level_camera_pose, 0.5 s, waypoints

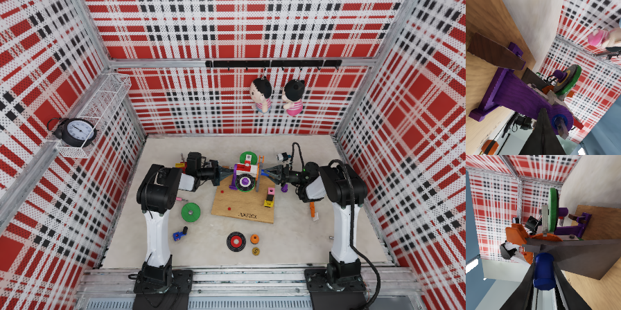R 147 752 525, -98 -3 18, 0 99 15, 26. L -10 780 551, 95 19 23, 8 -90 44, 0. Camera 880, 0 77 64, 100 0 0
R537688381402497518500599515026 L498695388595519523508410544000

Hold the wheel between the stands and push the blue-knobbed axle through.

R534686381401496515500597524023 L501694384597518517509410543000
